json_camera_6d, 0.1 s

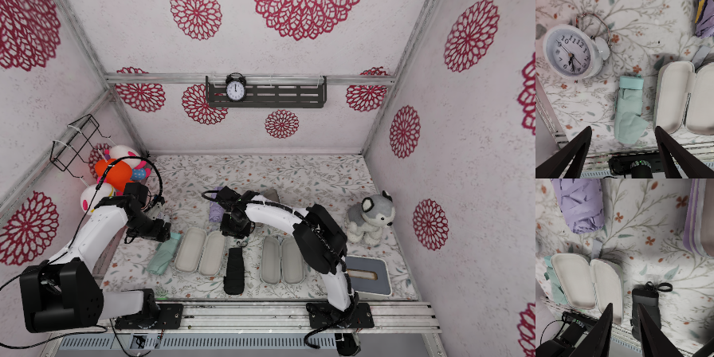R -137 208 847, -34 58 74, 94 27 22, 32. L -396 202 814, 0 53 85, 99 12 -8, 85. Camera 862, 0 -65 -76
{"right": {"position": [-0.137, 0.208, 0.847], "rotation": [0.077, -0.769, 0.634, 0.936, 0.275, 0.219], "gripper": 0.032}, "left": {"position": [-0.396, 0.202, 0.814], "rotation": [0.148, -0.838, 0.526, 0.989, 0.124, -0.082], "gripper": 0.085}}

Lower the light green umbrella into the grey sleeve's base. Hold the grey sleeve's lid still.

{"right": {"position": [-0.140, 0.208, 0.843], "rotation": [0.072, -0.760, 0.646, 0.937, 0.275, 0.218], "gripper": 0.031}, "left": {"position": [-0.393, 0.212, 0.805], "rotation": [0.192, -0.783, 0.592, 0.981, 0.154, -0.114], "gripper": 0.084}}
